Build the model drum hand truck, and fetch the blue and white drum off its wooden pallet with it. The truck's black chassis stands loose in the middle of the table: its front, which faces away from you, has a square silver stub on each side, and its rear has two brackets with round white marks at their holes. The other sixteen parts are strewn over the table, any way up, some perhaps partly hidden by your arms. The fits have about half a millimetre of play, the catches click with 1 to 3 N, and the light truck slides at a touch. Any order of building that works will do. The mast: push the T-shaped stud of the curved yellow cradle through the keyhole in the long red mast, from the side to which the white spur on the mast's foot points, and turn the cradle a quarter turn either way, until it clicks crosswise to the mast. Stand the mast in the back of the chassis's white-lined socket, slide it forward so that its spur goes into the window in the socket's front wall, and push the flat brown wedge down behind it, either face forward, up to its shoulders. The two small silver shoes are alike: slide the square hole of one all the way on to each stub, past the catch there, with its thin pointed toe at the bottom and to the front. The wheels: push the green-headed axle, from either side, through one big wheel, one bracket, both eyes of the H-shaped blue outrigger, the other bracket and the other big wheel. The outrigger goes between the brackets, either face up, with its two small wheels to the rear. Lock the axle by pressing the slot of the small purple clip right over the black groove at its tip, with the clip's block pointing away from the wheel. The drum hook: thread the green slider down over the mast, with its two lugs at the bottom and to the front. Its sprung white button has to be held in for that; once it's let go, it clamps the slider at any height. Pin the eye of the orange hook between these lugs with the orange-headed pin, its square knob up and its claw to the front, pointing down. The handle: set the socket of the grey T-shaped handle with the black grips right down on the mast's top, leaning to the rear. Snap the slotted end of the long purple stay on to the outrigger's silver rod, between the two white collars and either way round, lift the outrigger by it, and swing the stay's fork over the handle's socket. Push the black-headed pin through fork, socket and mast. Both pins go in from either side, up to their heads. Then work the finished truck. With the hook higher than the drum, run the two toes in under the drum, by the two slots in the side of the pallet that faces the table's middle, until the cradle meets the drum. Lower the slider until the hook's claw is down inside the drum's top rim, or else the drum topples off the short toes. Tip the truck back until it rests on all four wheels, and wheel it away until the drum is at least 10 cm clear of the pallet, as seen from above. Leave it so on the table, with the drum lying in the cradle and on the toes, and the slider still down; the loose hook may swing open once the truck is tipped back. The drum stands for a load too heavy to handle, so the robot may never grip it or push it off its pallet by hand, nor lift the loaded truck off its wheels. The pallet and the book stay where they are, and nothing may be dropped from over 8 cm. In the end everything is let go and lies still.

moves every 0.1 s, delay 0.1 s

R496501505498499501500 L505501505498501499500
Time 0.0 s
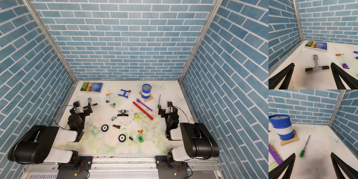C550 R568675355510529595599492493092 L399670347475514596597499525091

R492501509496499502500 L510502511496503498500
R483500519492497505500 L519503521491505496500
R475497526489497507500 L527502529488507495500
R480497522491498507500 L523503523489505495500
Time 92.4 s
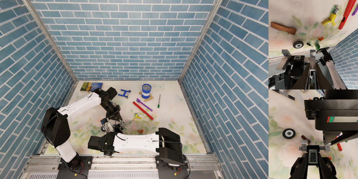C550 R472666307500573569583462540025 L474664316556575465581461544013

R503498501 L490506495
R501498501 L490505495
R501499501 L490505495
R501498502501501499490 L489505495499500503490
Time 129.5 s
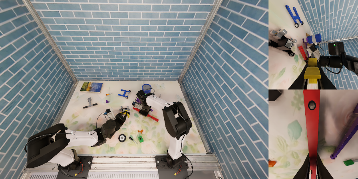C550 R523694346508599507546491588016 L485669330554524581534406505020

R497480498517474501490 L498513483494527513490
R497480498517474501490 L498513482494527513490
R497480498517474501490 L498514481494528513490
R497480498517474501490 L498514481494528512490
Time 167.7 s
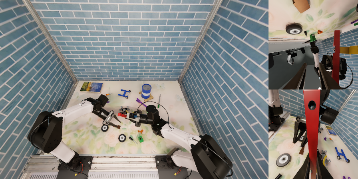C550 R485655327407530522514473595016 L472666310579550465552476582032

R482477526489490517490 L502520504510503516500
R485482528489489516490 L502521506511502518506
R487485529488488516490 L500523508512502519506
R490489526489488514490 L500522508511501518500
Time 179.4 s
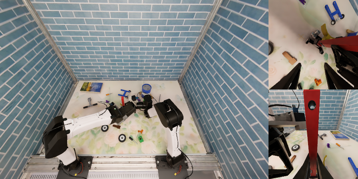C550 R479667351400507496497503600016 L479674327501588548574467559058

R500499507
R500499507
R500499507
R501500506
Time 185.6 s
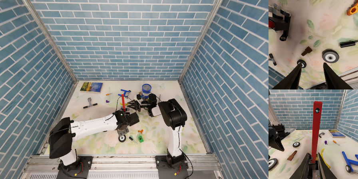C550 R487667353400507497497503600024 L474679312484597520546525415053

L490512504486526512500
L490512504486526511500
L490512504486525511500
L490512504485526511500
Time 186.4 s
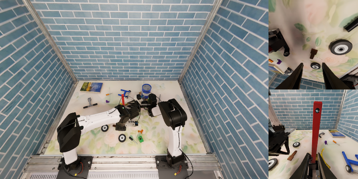C550 R487667353400507497497503600024 L473680319478597513497513401047

L490511499487518507500
L491511500488516507500
L491512499489513506500
L492511497490508505500
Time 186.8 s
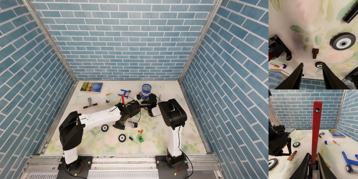C550 R487667353400507497497503600024 L473681321477597511481507402047

L492510495491504505500
L493510495493502504500
L493510495493501504500
L493510495493500504500
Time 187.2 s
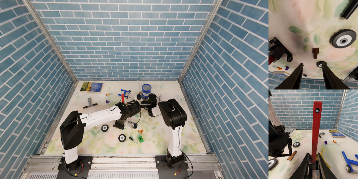C550 R487667353400507497497503600024 L472681321476597509478504403047

L493509495494500504500
L496505496496499502500
L499501498
hold
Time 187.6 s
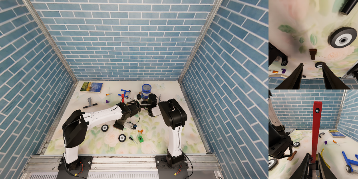C550 R487667353400507497497503600024 L471683320473596505478499403047

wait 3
L499505501
L498509501
L498516501
L497522501
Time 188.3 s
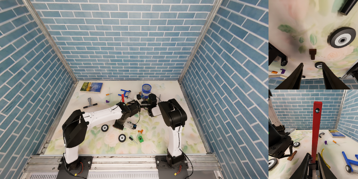C550 R487667353400507497497503600024 L471685320473596504478498402047

L497524500
L499521501
L500517502
L501515503
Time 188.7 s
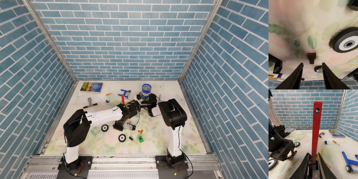C550 R487667353400507497497503600024 L470690320473596504479498402047

L500515502
L499513501
L499513501
L499513501
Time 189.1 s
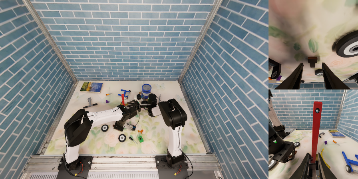C550 R487667353400507497497503600024 L470692320473596504479498402047

L499511501
L498509500
L499507500
L499506500
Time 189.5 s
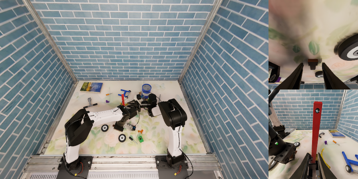C550 R487667353400507497497503600024 L470693321473596504479499402047

L499506500
L498506500
L498505500
L499503500
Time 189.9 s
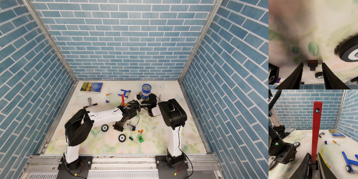C550 R487667353400507497497503600024 L469694320473596504479498402047

hold
L500500501501501500460
L500500501501501500460
L500501500501501501472
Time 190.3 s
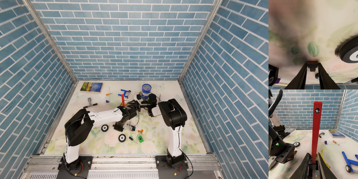C550 R487667353400507497497503600024 L470694321474596505478499402023

L500500500501500501477
L500500500501500500477
L500501499500500500477
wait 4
L501496499
L501492498
R500501501500500500504 L501485500502499499490
R501501501501501500500 L501478502503497497490
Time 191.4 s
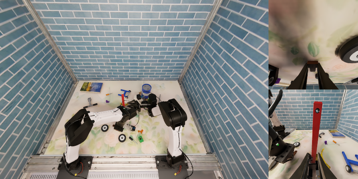C550 R487667353400507497497503600026 L470694321474596505478499402023

R502502502502502499505 L502475505506492493490
R503502502502503499500 L504472507509489489490
R504503502503504498500 L505472509512485485490
R504502503503505497500 L506476513514482483490
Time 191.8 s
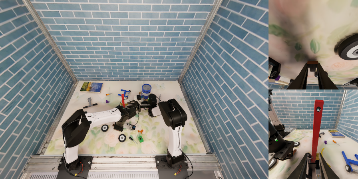C550 R488669353400508499499502600029 L469690321480598509486507401023

R505500504503506497500 L508479516515481481490
R506498505504506497500 L510480518515480480490
R507498505505506497506 L512480519516480479490
R507500504504506496506 L514478520517480478490
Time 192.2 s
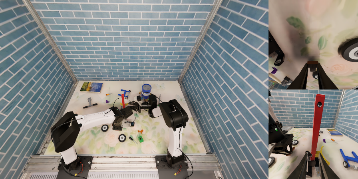C550 R489669353401510503503499600032 L468689322490598517503517402023

R507501503504506496506 L515478520517480478490
R506501503504506496500 L515477521518480478490
R507501503504505496500 L515476522518480478490
R507501503504505495500 L515475523519480478490
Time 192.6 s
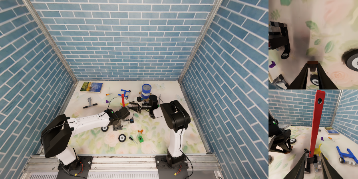C550 R491671353401514509508495600037 L469688324502595530525528407023

R507501502504505495500 L515473523519480477490
R507501501504505495500 L516472523519480477490
R507503500504504495506 L516471524519480476490
R508504500504504495506 L516471524520480476490
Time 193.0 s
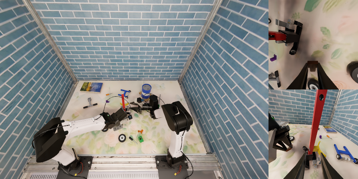C550 R492672353403519513512491599041 L468687327510590543545534418023

R508504500504504495506 L516470523520480476490
R508503500504504495500 L517468523520480476490
R508503500504504494500 L517466524521480475490
R508503500504504494500 L516466524521480475490
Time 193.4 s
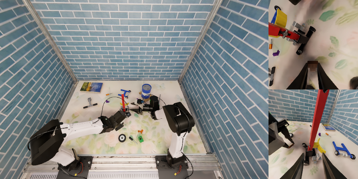C550 R494674352404523517515487598046 L470686329514581557563537432023

R508503499503503494500 L515465523521480475490
R508504498503503494500 L515464523521479474490
R508505498503503494506 L515463523521479474490
R508505497503503494506 L513465522521479474490
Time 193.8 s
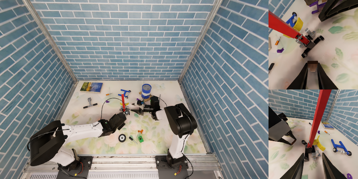C550 R496676352406528521516483597050 L472683332516569571579534450023

R508505497503502494506 L512467522520479475490
R509505497503502494500 L510471520519479476490
R509505497503502494500 L509472520519479476490
R509505496503502494500 L508471519520479475490
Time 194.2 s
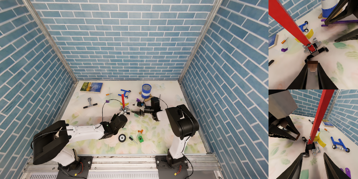C550 R498677351408532523517480596054 L474682335513557581590527466023

R508505496503501494500 L507471518519480476490
R508504496503501494500 L506471516518481477490
R507503497502501495500 L505473513516484480490
R507503496502501495506 L506473513515485480490
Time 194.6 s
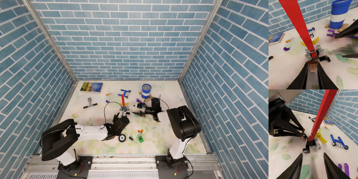C550 R500679349410536525517476596055 L475681338506544590598516485023

R506504496502501495506 L507472513515485480490
R506503496501501496500 L507473511514487482490
R505501497501501497500 L508472510513489484490
R504500498 L508472509512490485490
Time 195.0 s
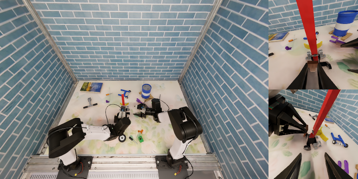C550 R501681348412539526517474595059 L476680340501536593600508496023

R504499499 L508474508510492487490
R503498499 L508477506508494489490
R503497499 L507480504506496491490
R502497499 L507481504505497492490
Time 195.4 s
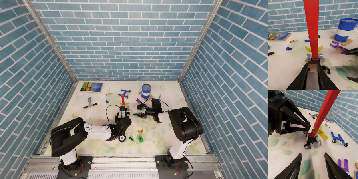C550 R501681348412540527517474595059 L476679340499533594600504500023

R502497499 L507482504505498493490
R501497500 L507482504505498493490
L507484503505498494490
L504489502503499496490
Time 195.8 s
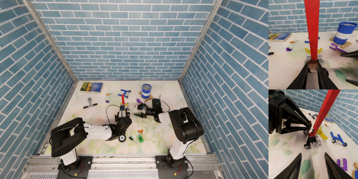C550 R501681348412540527517474595059 L478676341499529596600499502023

L502494501
L500498500
hold
hold
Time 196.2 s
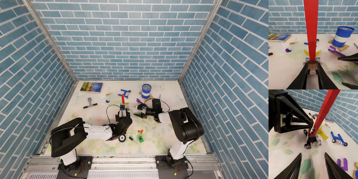C550 R501681348412540527517474595059 L478675341499528596600498502023

L499500503500500500508
L498500505
L498501507501500500500
L499503507
L498506507
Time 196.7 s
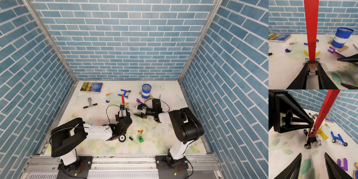C550 R501681348412540527517474595059 L479674342499527596600495502024

L497511506
L498512504499501503500
L498513503499501503500
L498514502499501503500
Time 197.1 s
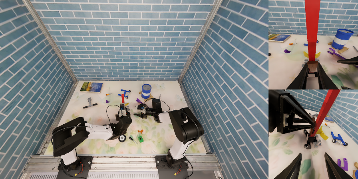C550 R501681348412540527517474595059 L479675343499525597600494502024

L497515502498501504500
L496516501498501504500
L495517501497501505500
L495518500497501505500
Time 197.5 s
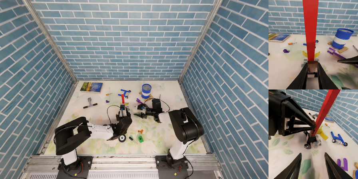C550 R501681348412540527517474595059 L479676343499525597600494502024

L495520500497501505500
L495520500497501504500
L494521500498501504500
L494523499497501505500
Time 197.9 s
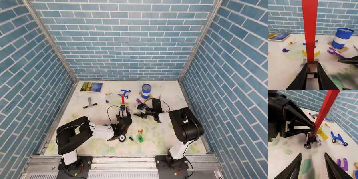C550 R501681348412540527517474595059 L480677343499524597600493503024

L493525499496501506500
L493528499495502507500
L493530498495502508500
L493532498494502508500
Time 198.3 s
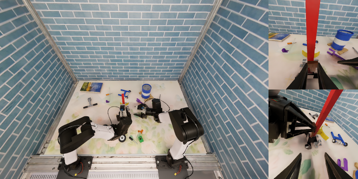C550 R501681348412540527517474595059 L480677344499522598599490504024

L493535497494503509500
L493537497493503510500
L500500500500500500500
L500500500500500500500
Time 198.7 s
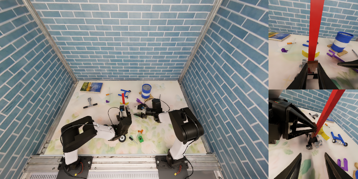C550 R501681348412540527517474595059 L480677344498520598599487505024

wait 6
L501500500
L501499500
L501497500
L501495499
L501495500
